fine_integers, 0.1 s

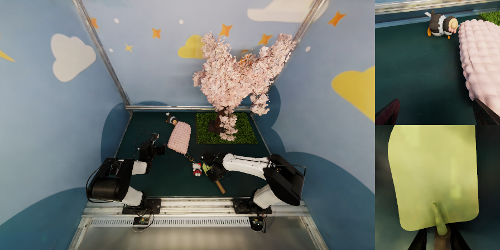R 151 -117 13, -7 -3 -100, 47 -88 0, 31. L 371 263 71, 88 -17 -45, -21 -98 -3, 93. Camera -57 67 799, 64 -1 -77, 0 -100 1
15105,-11656,1341,30271,7626,-1121,3090,37124,26340,7099,25870,-3012,16018,9340

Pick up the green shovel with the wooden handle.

14459,-12160,1533,30182,7564,-1382,3036,37127,26338,7107,25868,-3013,16022,9340
